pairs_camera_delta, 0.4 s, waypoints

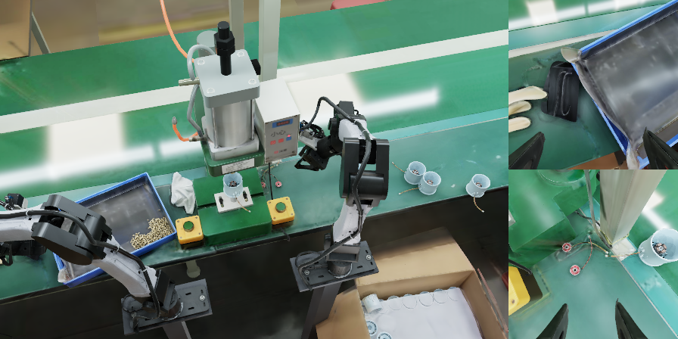R 136 -29 1379, -62 29 73, 35 -73 59, 42. L -571 176 1202, 9 4 100, 100 -1 -9, 92. Camera 1215, 0 -58 -82

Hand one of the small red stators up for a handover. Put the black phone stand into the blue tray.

R: position x=-35 y=+51 z=+36 rotation rx=+3.8 ry=-12.6 rz=-8.0 grip=-1 | L: position x=-63 y=+41 z=+36 rotation rx=+7.0 ry=+1.4 rz=+7.7
